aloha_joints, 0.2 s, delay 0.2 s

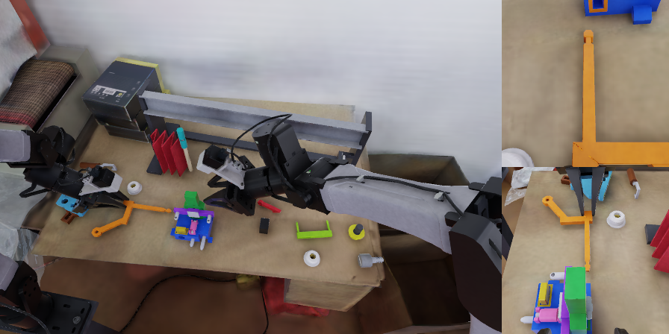R joints 52 117 83 -3 -34 -25, 258 94 130, -4 87 -50, 100 5 1, 37. L joints 11 98 45 -41 49 102, 254 324 26, 9 -74 -66, -100 -5 -8, 15. Camera -49 -39 673, 57 10 -81, 17 -99 0
[0.189, 1.704, 0.781, -0.711, 0.854, 1.782, 0.16, 0.913, 2.045, 1.453, -0.052, -0.590, -0.432, 0.40]

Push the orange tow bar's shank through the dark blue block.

[0.173, 1.767, 0.756, -0.681, 0.927, 1.754, 0.00, 0.920, 2.061, 1.456, -0.031, -0.591, -0.413, 0.41]
